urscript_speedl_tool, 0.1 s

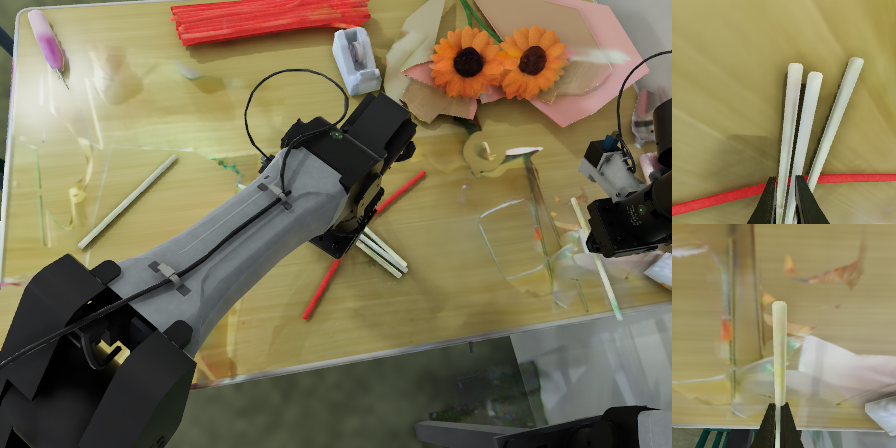R 402 571 206, -1 100 -1, 98 1 19, 5. L 62 598 230, 14 98 14, 54 -19 82, 15. Camera 621, 8 93 36, 100 -9 0

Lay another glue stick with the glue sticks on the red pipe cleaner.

speedl(in_tool([0.015, -0.124, -0.012, -0.09, 0.02, -0.27]), a=5) # right
rq_move(255) # right
speedl(in_tool([-0.001, 0.015, -0.086, 0.00, 0.00, 0.00]), a=5) # left
rq_move(215) # left
